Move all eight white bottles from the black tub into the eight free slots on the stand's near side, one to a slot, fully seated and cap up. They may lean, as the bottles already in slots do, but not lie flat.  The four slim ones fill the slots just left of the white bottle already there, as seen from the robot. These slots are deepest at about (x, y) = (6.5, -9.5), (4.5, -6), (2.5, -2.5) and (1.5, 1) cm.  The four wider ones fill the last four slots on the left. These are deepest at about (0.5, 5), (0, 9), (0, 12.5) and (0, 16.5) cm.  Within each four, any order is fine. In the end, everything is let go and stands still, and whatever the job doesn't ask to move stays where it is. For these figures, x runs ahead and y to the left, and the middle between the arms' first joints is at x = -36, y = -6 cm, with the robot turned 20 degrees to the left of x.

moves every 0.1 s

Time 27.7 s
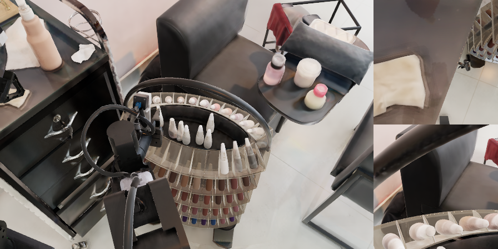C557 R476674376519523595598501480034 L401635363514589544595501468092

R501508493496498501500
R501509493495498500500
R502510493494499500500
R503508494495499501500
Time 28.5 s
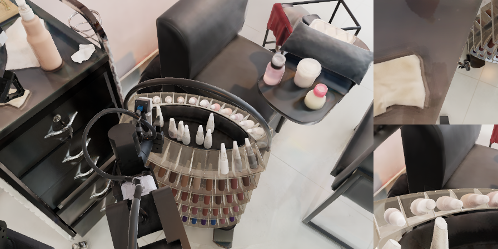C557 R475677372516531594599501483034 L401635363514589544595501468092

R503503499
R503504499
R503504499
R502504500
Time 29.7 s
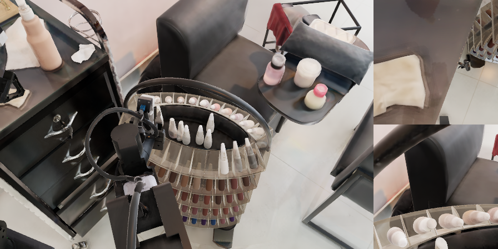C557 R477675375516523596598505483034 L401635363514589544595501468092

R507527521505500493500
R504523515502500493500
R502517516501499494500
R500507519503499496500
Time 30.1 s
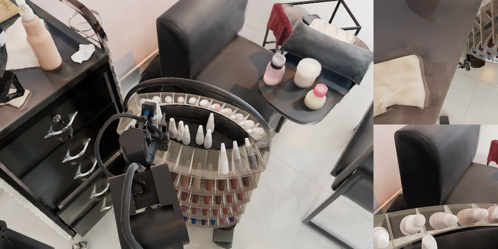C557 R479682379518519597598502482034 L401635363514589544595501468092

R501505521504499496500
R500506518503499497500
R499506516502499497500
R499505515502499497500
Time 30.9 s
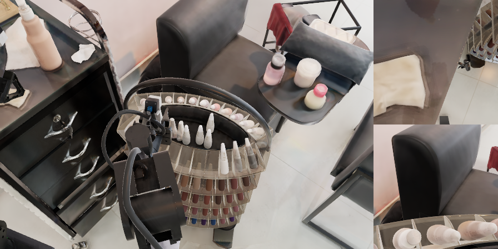C557 R480686385518516597598501482034 L401635363514589544595501468092

R499502511
R498501509
R498500507
R498500507
R498501507
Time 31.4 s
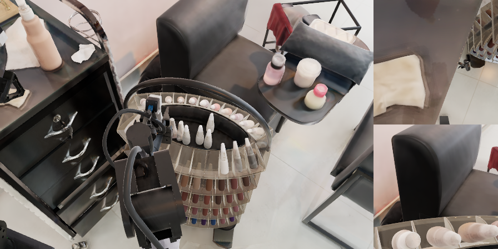C557 R481686386518516597598501482034 L401635363514589544595501468092

R498501507
R498501505
R499500503
hold
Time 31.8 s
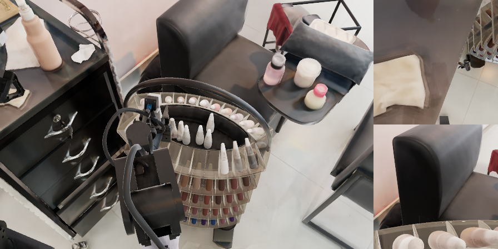C557 R480686387517515597598499483034 L401635363514589544595501468092

hold
hold
R500500500500500501495
R500500500500500501495
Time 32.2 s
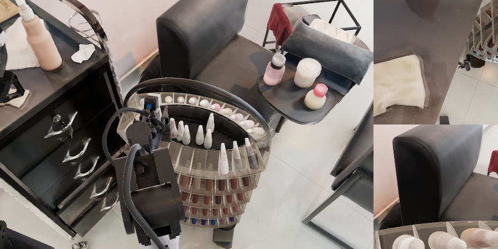C557 R480686388517515597598499483031 L401635363514589544595501468092

R500500500500500501492
R500500500500500501492
R500500500500500501492
R500500500500500501492
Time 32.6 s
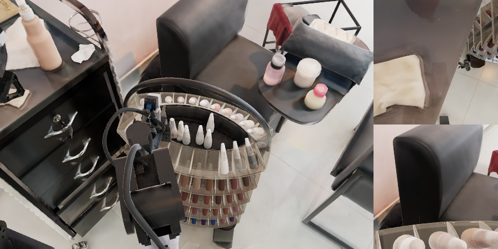C557 R480686388517515597599499483019 L401635363514589544595501468092

R500500500500500500492
R500500500500500500493
R500500500500500500494
R500500500500500500495
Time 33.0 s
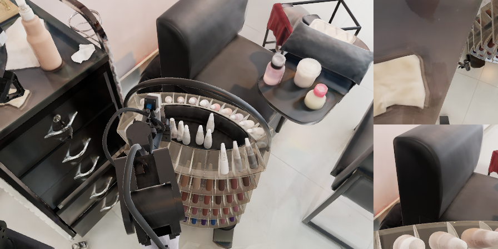C557 R480686388517515597599499483013 L401635363514589544595501468092

R500500500500500500495
R500500500500500500506
hold
hold
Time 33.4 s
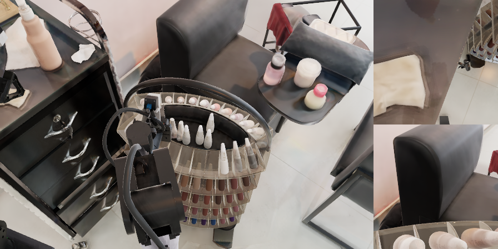C557 R480686388517515597599499483013 L401635363514589544595501468092

hold
R501495498
R502491497
R502481495502499501500
R502472493504498502500
R500463491510495505500
R497459489515491508500
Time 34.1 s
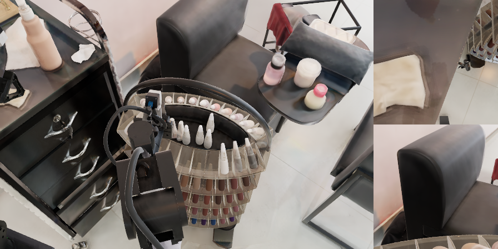C557 R481679387514509599599503485013 L401635363514589544595501468092

R495464487516489511500
R492470486514487513500
R490475485507487516500
R489476484501488520500
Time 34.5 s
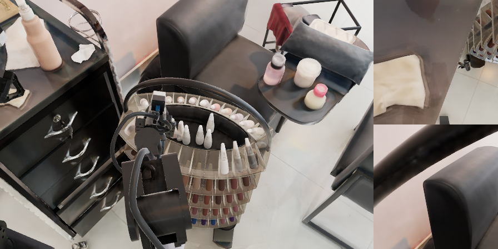C557 R479672384504498600599517497013 L401635363514589544595501468092

R489480483495490521500
R489484483491491521500
R490493484487492519500
R490497484485493517500
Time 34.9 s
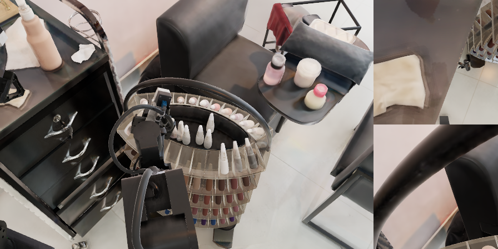C557 R477672381495513599594534500013 L401635363514589544595501468092

R490500485484493516500
R489499486485493516500
R487499489486492515500
R485499493488491514500
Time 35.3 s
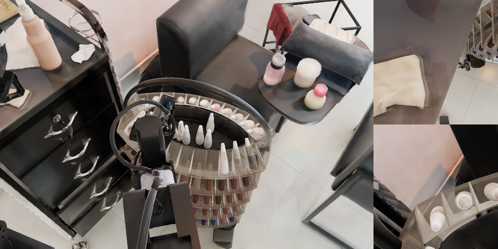C557 R475679376486537592589546495013 L401635363514589544595501468092

R482502497493489506500
R482504499498488499500
R485505500500490496500
R488513501499491492500
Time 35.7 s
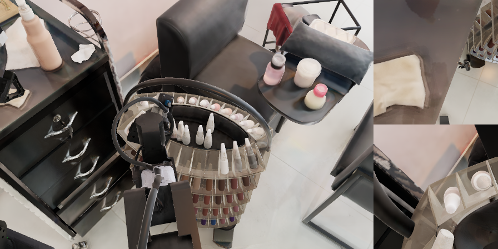C557 R471682376477541588588548500013 L401635363514589544595501468092

R490514502499491491500
R492512503500492490500
R493507502501493492500
R495506502501494494500
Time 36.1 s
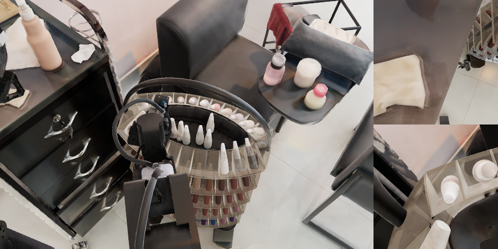C557 R470686377475544586591542505013 L401635363514589544595501468092

R497505503501495495500
R498505504501496495500
R499502503501497496500
R501501504502498497500
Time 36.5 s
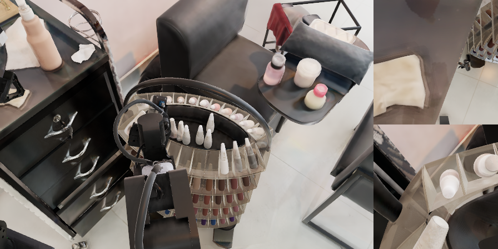C557 R469689378474545585592540507013 L401635363514589544595501468092

R502502505502498498500
R502502504501498498500
R500500502
R499497501502498498500
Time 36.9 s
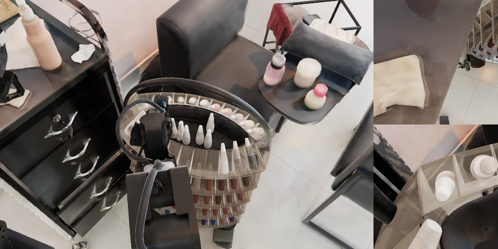C557 R470690378473545585592539508013 L401635363514589544595501468092

R499498501
R499498501
R499498501
hold
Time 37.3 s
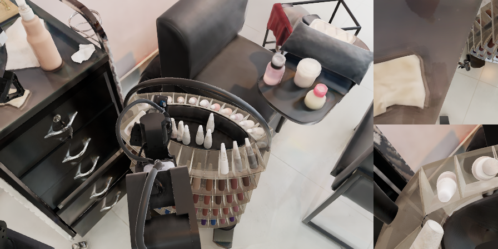C557 R470689378473545585592539509013 L401635363514589544595501468092

R499499501501500499514
R500499501501500499510
hold
hold
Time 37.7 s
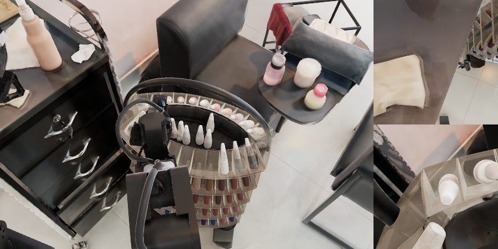C557 R470689379473544586592538510024 L401635363514589544595501468092

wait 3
R504500497500500499500
R508499495500500498500
R515497490501498496500
R520495486502496495500
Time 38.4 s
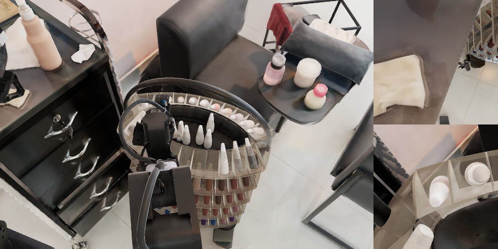C557 R473690379474545586593535510024 L401635363514589544595501468092

R524491478505490495500
R525484473508484495500
R526482469510481494500
R523482467510479493500
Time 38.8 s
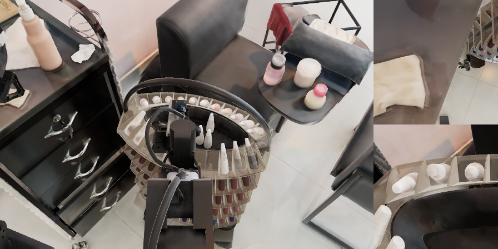C557 R485687373469540586594529520024 L401635363514589544595501468092

R521484466510479492500
R521484467510481491500
R520486468509484490500
R517488470508486491500
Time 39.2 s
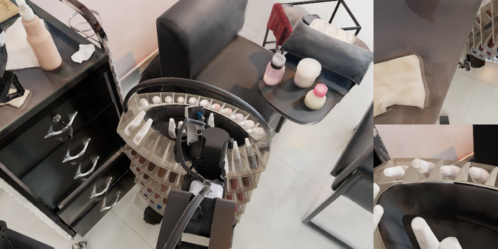C557 R496682366462536585592518534024 L401635363514589544595501468092

R510490475507489493500
R507492478506490494500
R506495480504492495500
R507495481504493495500
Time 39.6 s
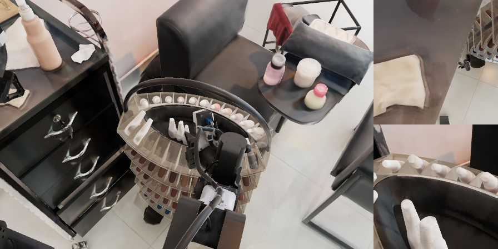C557 R502680362459533585591509540024 L401635363514589544595501468092

R504495482503494496500
R501496483503495497500
R500497485502496498500
R501498485502496499500
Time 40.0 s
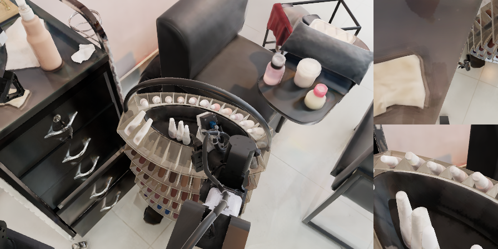C557 R505679360458532585590503543024 L401635363514589544595501468092

R502497486501496499500
R501497485501496499500
R499496487502497499500
R497495489502497499500
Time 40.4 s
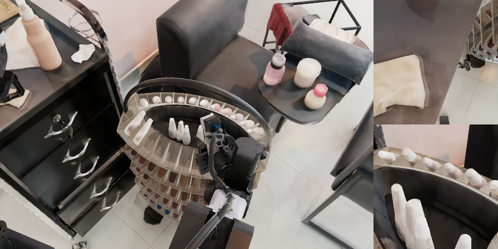C557 R507679359458532585590501544024 L401635363514589544595501468092

R495497490
R494498490
R495498490
R495498490
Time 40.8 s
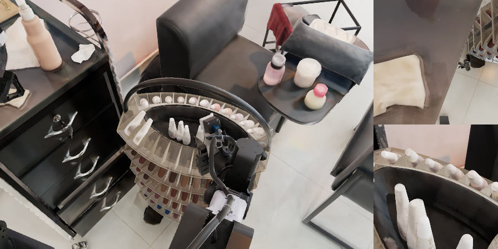C557 R507678358457531585589500545024 L401635363514589544595501468092

R496499492
R497501495
R498502497
hold
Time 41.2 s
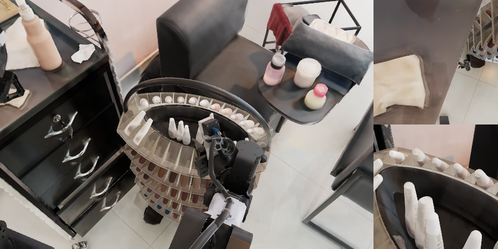C557 R506678356456531584589501546024 L401635363514589544595501468092

hold
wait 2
R497503505503501502506
R495505511506503504506
R491512516505504507500
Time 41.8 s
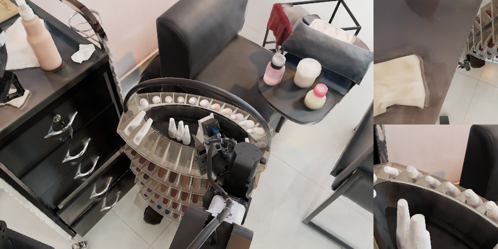C557 R506675358457522588589493545029 L401635363514589544595501468092

R487525518501504510500
R485528520499504510500
R488527519497505509500
R491523517496505508500
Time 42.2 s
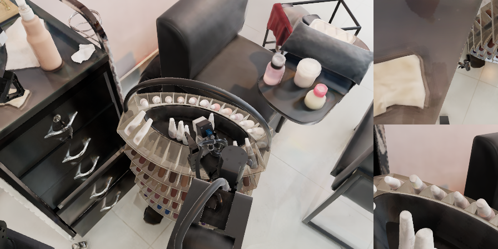C557 R502680363456516589589497545029 L401635363514589544595501468092

R494518516497504506500
R495514516498504504500
R495510516499503503500
R496506517500503502500
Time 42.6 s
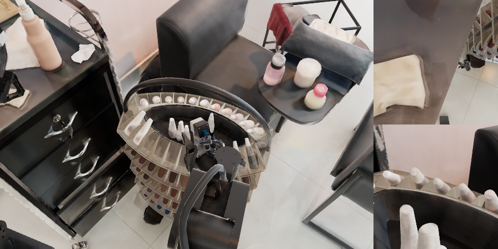C557 R500684365457516589590500544029 L401635363514589544595501468092

R497506516500503502500
R496507516500503502500
R496508516500502502500
R497506514
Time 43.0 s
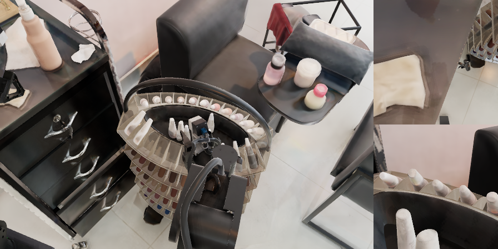C557 R499686367457515589590501543029 L401635363514589544595501468092

R498504511
R498502510
R498502510
R498502510
R498502509
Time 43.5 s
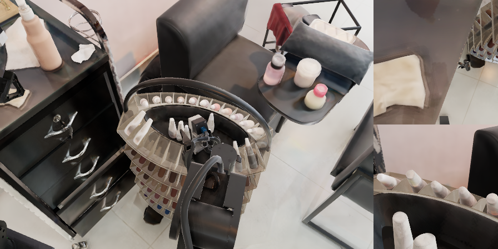C557 R499686369457515589590501543029 L401635363514589544595501468092

R499503507
R501502504
R501501502
hold
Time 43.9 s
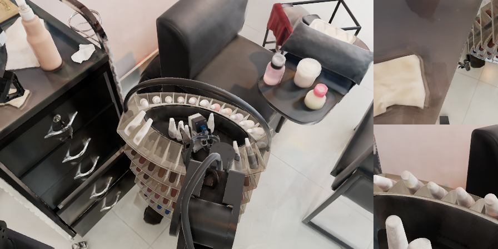C557 R499687370459515590591502542029 L401635363514589544595501468092

hold
R499500500500500500495
R499500500500500500495
R499500500500500500492
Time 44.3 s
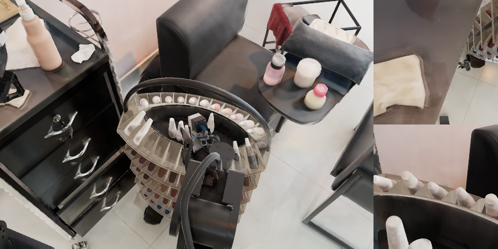C557 R499687370459515590591502541023 L401635363514589544595501468092

R500500500500500500492
R500500500500500500492
R500500500500500500492
R500500500500500500493
